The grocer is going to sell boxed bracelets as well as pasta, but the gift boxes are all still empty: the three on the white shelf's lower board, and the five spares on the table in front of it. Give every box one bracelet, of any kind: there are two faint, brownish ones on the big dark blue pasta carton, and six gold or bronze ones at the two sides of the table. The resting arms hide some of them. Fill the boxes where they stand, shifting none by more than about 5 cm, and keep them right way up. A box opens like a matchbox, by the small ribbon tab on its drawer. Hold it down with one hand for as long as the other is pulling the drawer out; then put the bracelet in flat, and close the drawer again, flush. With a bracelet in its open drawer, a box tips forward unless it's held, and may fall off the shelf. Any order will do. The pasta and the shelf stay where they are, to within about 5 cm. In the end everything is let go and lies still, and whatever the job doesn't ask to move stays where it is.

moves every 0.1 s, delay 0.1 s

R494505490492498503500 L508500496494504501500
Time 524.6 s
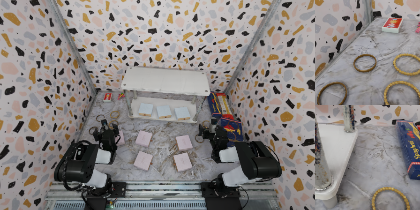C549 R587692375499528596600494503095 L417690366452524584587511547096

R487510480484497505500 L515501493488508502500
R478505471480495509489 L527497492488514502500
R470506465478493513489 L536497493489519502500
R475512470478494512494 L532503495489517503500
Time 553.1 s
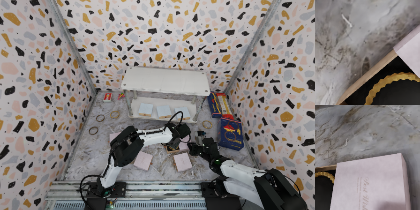C549 R553705345454559566587545521002 L524709349502594535584517449007

R515535477484502492500 L495503499496500490494
R514533477485502492500 L492503499496500492494
R514533477485501492500 L492501499497501495494
R514533477485502492500 L492500499497501497494
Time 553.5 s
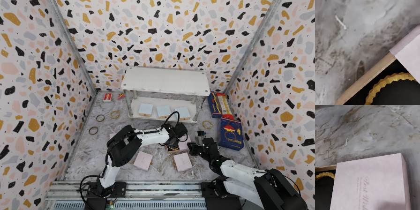C549 R553705345454559566587545521002 L524710349511594533586508449007

R515533477485502492500 L493499498
R514533477485502492500 L492498498
R515533478485502492500 L492498498
R515533478485502492500 L492498498
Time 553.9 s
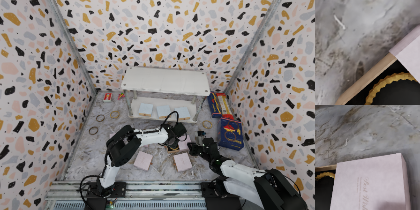C549 R553705345454559566587545521002 L524711349513594532586506449007

R515532478485502492500 L492498499
R514532477485501492500 L492498498
R514533477485501492500 L493498498
R514533477485501492500 L494498498
R513533477485501492500 L494498499
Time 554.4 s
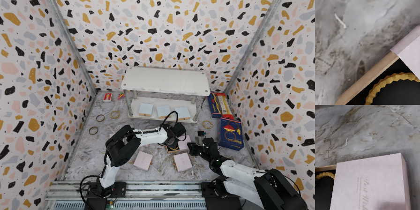C549 R553705345454559566587545521002 L524711349513594531586505449007

R513533477485501492500 L494498498
R513533477485501492500 L495498499
R514533477485502492500 L496498499
R514532477485502492500 L496498499
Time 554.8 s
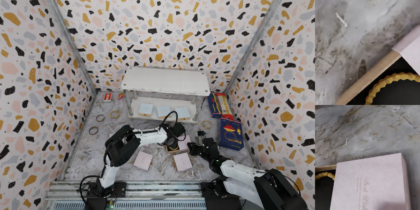C549 R553705345454559566587545521002 L523711349513594531586505449007

R515533478485502492500 L496498499
R515533478485502492500 L496498499
R515533477485502492500 L496498499
R514533477485501492500 L496498499
R514533477485501492500 L497498499
R514533477485502492500 L498498499
R513533477485501492500 L499498499
R514533477485501492500 L500498499
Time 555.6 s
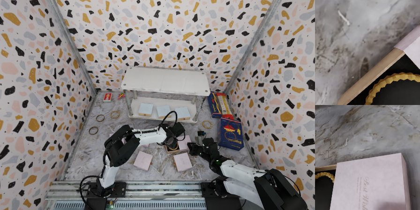C549 R553705345454559566587545521002 L522711349513594531586505448007

R515533478485502492500 L500498499
R514532477485502492500 L500498499
R514533477485501492500 L500498499
R514533478485502492500 L500498499500500500514
R514534477485502492500 L500498499500500500508
R514533477485501492500 L498490497500502500506
R515533478485502492500 L495482496499504500500
R515533478485502492500 L498477496502511495500
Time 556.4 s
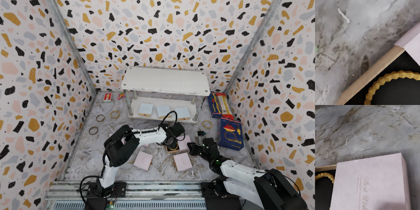C549 R553705345454559566587545521002 L522710348513595530585505447015

R514533477485501492500 L503475498504516490500
R514533477485501492500 L501483496506522488513
R513533477485501492500 L502488495507525486513
R513533477485501492500 L501495495508527485516
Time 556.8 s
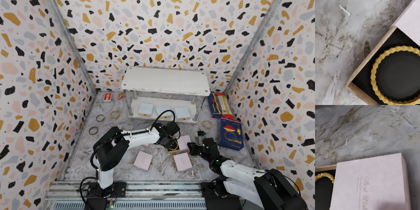C549 R553705345454559566587545521002 L516705345523593529575502434027

R513533477485501492500 L503497496508529484510
R514533478485502492500 L509499499509530483513
R514533478485502492500 L512501500510530483508
R515533478485502492500 L517503500510531482500
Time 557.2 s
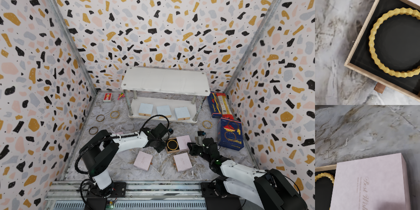C549 R553705345454559566587545521002 L511708342536590525559498419042

R515533478485502492500 L518505500510531482500
R514533478485502492500 L524502503510532482500
R514533477485501492500 L529501504510532483500
R514533478485502492500 L536502505507524489500
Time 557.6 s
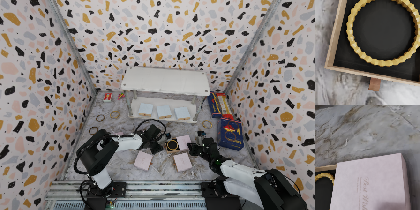C549 R553705345454559566587545521002 L512712342552584518535498406044

R514533478485502492500 L539505504503515495500
R514533477485501492500 L546500507502508496500
R515533478485502492500 L552496508501505496500
R514533478485502492500 L550497506500503497500
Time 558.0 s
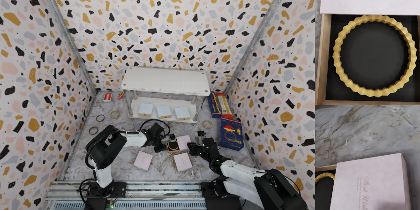C549 R553705345454559566587545521002 L520714344557581513522500402044

R514533477485501492500 L547499506
R514533478485502492500 L542500505
R514533478485502492500 L538501504
R514533477485501492500 L532501504499499497500
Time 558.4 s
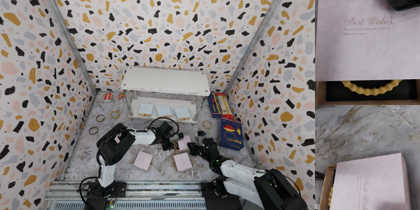C549 R553705345454559566587545521002 L532713346558581512519501402044

R515533478485502492500 L528501503499500497500
R514533478485502492500 L521501502
R513533477485501492500 L517501501
R509522485490501495500 L516501501
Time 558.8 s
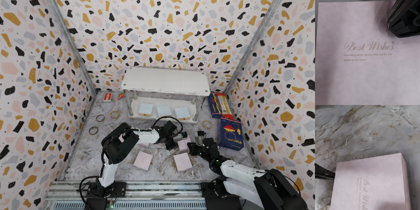C549 R553705345454559566587545521002 L536713347558581511519500402044

R505511493495501497500 L516501501500500497500
R503502488489498501500 L505493498499499499500
R501496482481496503500 L493485496498499502500
R499484476475493508500 L482474484498498504500
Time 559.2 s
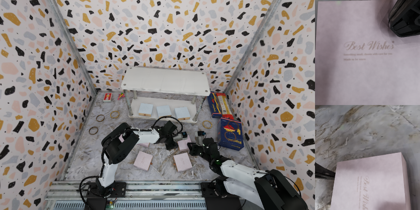C549 R554705344453560564587545520002 L536713346557582510519499402044

R495472473473492512500 L475461474499498505500
R494469474477493514500 L476463465500498504500
R493473472480493514500 L479474461499497504500
R495479472482494513500 L482487458498497505500
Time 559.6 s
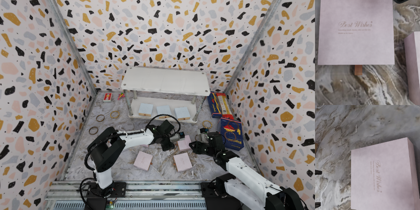C549 R554697338444568547580558512002 L527700337553584512520501402044

R495480473484495512500 L483495457497496506500
R494477476487495512500 L485495459498496505500
R494477476489495512500 L487494459499496503500
R495480483492496510500 L493495472499496502500
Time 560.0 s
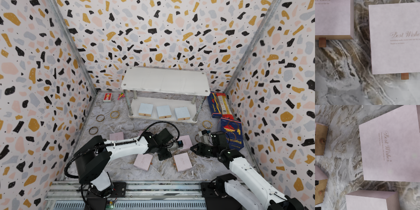C549 R554694331436569534574567504002 L521699322548587510520501402044

R495482477490495511500 L501501474499496500500
R494482473488494513500 L509507474499497500500
R495482478491495511500 L509507480499497499500
R494482476491494512500 L511501489500498497500
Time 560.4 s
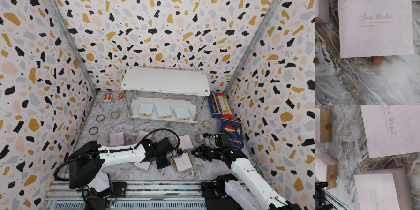C549 R554693325431568525569572495002 L520700314544589509520500402044

R493483476491493512500 L511496500501497495500
R494484477491494512500 L511495503501497495500
R494483481494494511500 L510495502501497496500
R494487486497495509500 L511495502501498496500
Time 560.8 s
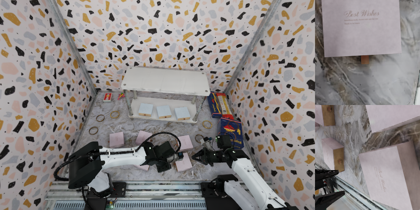C549 R553692317424563514562577487002 L520701312544589509521499402044

R494490491499496507500 L511495501501498496500
R495494493500496506500 L511495501500499496500
R496497493500497505500 L511495501500499496500
R496501492499498505500 L511495501500499496500
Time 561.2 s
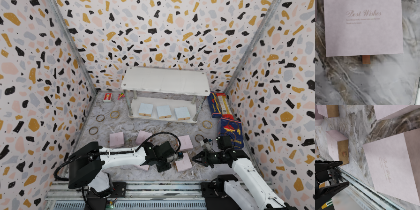C549 R552692315422561512560579487002 L520701312544589509521500402044

R497501493499498505500 L511495501501499496500
R497499495501498504500 L511495501501499496500
R497495499502498504500 L511495501501499496500
R497494500502499504500 L511495501500499496500
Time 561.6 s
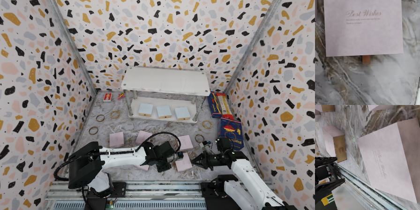C549 R552694313421560509559580485002 L520701312544589509521500402044

R497493501503499503500 L511495501500499496500
R498493500503499503500 L511495501501499496500
R498492500502499503500 L511495501501499496500
R498493500502499503500 L511495501501499496500
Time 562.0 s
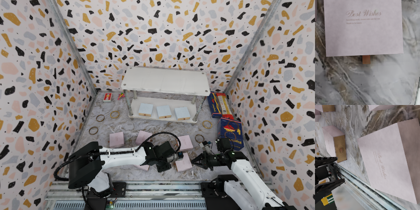C549 R552694313420560509558580486002 L520701312544589509521500402044

R498493500502499503500 L511495501500499496500
R498493500501499503500 L511495501500499496500
R498493500501499503500 L511495501500499496500
R498493500502499503500 L511495501501499496500
R498493500502499503500 L511495501501499496500
R498493500502499503500 L511495501501499496500
R498493500501499503500 L511495501500499496500
R498493500501499503500 L511495501500499496500
R498494500501499503500 L510495501500499496500
R498494500502499502500 L509495501501499496500
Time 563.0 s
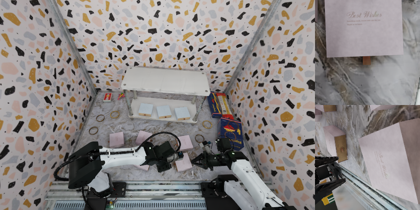C549 R552694313420559509558580486002 L520701312544589509522500402044

R498494500 L509495501501499496500
R499494500 L509496501501499497500
R499495500 L508496501500499497500
R499495500 L508496501500499497500
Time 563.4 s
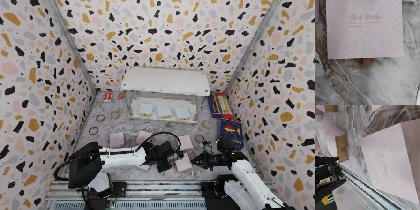C549 R552694313420559510558581486002 L521701312545589510522499403044

R499495500 L508496501
R499495500 L508496501
R499495500 L508496501
R499495500 L508496501
R499495500 L507496501
R499495500 L506497501
R499496500 L505498501
R499496501 L504498501
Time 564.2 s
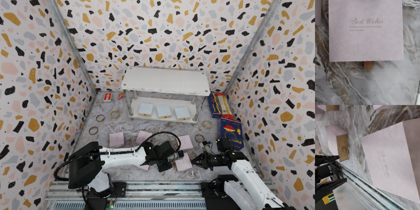C549 R552693312419558509557581487002 L522701313546588510523499403044

R499497501 L503498500
R500497502 L503498500
R495508507504500501500 L512506503501500497500
R491518513507500501500 L520513505502500495500
R490528511505501501500 L524524505502500496500
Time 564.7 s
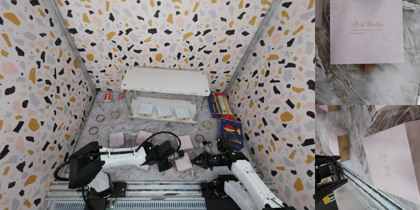C549 R551694313419557510556582489002 L523701313548587511524499403044

R492531508503501500500 L523533503
R496526509503502499500 L519532502500500500500
R499523508503502499500 L516528501500500501500
R504521503499503495500 L512520501500500501500
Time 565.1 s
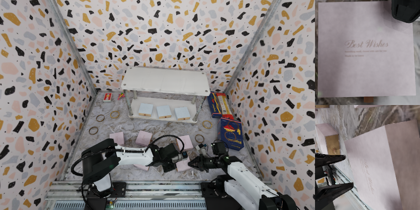C549 R549703312418556509555583489002 L529709314549587511523499403044

R509521496495504491500 L511513501500500501500
R512522493494505488500 L509506501
R516529490491506484500 L508502501
R515528490491505485500 L507501501500500500460
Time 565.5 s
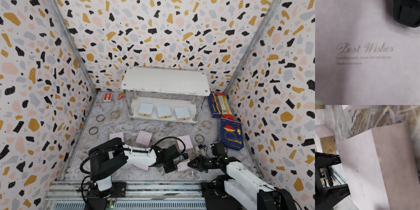C549 R549706312418556509555582489002 L531713314547588511524499403044

R515527491492505486500 L507501501500500500460
R515527491492505486500 L506501501500500500478
R514527490491505486500 L506501500500500499492
R514527490491505486500 L506501500500500499492
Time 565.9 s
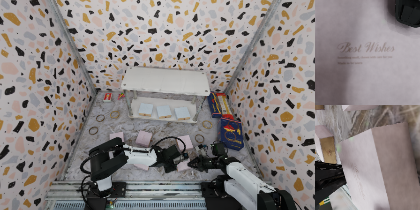C549 R549706312418557509556582489002 L530713315546588511524500403010

R515527490491505486500 L506502500500500499492
R514527490491505486500 L500501500
R514527490492505486500 L494501500
R514527490492505486500 L483502498
R514527490491505486500 L473502494
R515527490491505486500 L464502491
R515527490491505486500 L462503490
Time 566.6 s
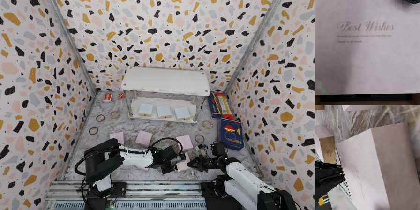C549 R549706313418557509556582489002 L525713313547588512525500403010

R515527490491505486500 L462503490
R515527490491505486500 L463504491499502501492
R515527490491505486500 L470504493
R514527490491505486500 L475504494
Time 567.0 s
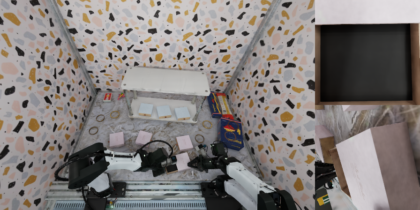C549 R549706313418557509556582489002 L514714310547587512525500403010

R514527490491505486500 L484503496
R515527490491505486500 L489503497
R515527490491505486500 L492504497499501502516
R515527490491505486500 L492504497499501502516
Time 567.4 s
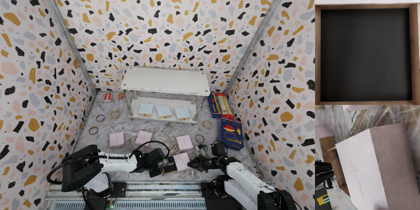C549 R549706312418557509556582489002 L511713310548587512525500403011

R515527490491505486500 L492504497499501502513
R515527490491505486500 L493503498
R515527490491505486500 L493503498
R515527490491505486500 L493503498
R515527490491505487500 L484495496498499505500
R515527490491505487500 L474488493497497508500
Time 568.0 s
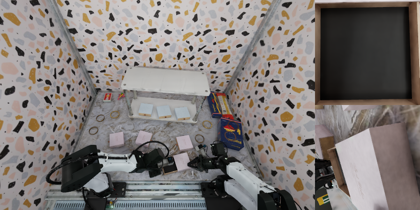C549 R549706312418557509556582489002 L510713309548587512525500403024

R514527489491505486500 L465480498496494508500
R514527489491505486500 L460478504496491507500
R514527490491505486500 L465483507496491506500
R515527490492505486500 L464488509496491505500
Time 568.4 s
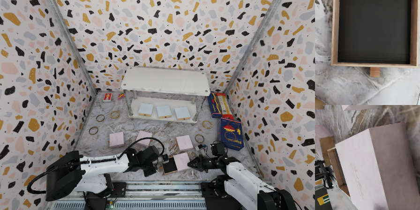C549 R549706312418557509556582489002 L501706310545588514531499405024

R515527490492505486500 L462492512496492505500
R515527490492505486500 L463492513496492503500
R515527490492505486500 L462495512496493502500
R515527490491505486500 L461498511496495502500
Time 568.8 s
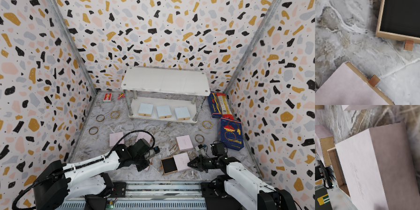C549 R549706312418557509556582489002 L490702316541589519544498410024

R515527490492505486500 L461502511495495503500
R515527490492505486500 L461504509495496503500
R515527490492505486500 L462504509495496503500
R515527490491505486500 L463502510496496502500
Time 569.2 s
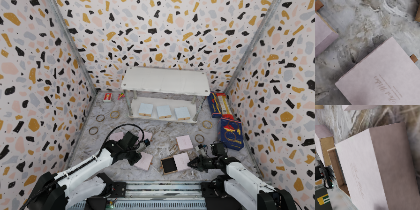C549 R549706312418557509556582489002 L475700324537590523557498418024

R515527490492505486500 L464501511497496501506
R515527490492505486500 L466499512497496500506
R515527490492505486500 L467497515498496500500
R515527490492505486500 L481496509
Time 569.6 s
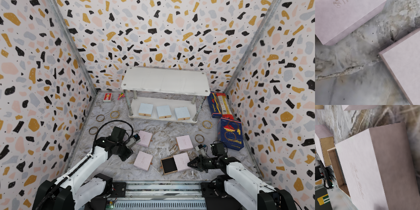C549 R549706312418557509556582489002 L463701329533591526566498425029

R515527490492505486500 L482495511499500499500
R515527490492505486500 L478495514499498499500
R515527490492505486500 L469495519498494499500
R515527490492505486500 L479496514499497499500
